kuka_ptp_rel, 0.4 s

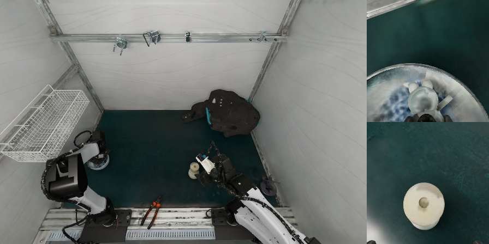R joints 31 38 31 -38 -9 -9, 186 -156 142, 51 49 -71, 69 -72 1, 79. L joints 13 93 51 -28 -24 -53, 302 447 48, 19 47 -86, 94 -34 3, 27. Camera -129 -54 883, 65 -1 -76, -1 -100 0

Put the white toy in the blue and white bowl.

L: PTP_REL {A1 0.02, A2 -0.01, A3 -0.07, A4 0.05, A5 -0.04, A6 0.05}
L: GRIP(0.0)
